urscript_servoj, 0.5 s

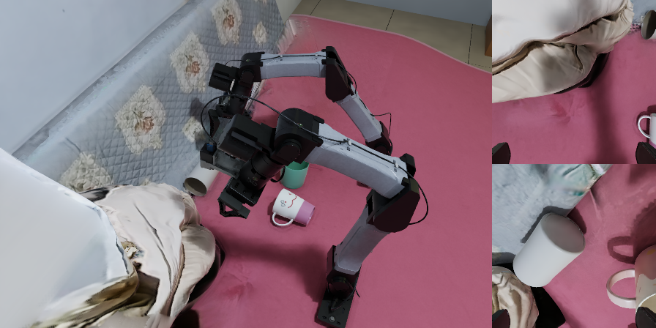R joints 16 130 122 -66 -19 68, 470 -57 160, 17 38 -91, -72 -58 -38, 91. L joints 14 79 102 -86 6 11, 275 300 357, 46 1 -89, 2 -100 0, 92. Camera 31 801 1047, 27 -63 -73, -92 -40 0
servoj([0.2864, 2.2620, 2.1351, -1.1534, -0.3252, 1.1935]) # right
rq_move(3) # right
servoj([0.2386, 1.3735, 1.7847, -1.5086, 0.0977, 0.1941]) # left
rq_move(0) # left

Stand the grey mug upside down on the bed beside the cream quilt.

servoj([0.2294, 2.5350, 2.5060, -1.3156, -0.5188, 1.5440]) # right
rq_move(0) # right
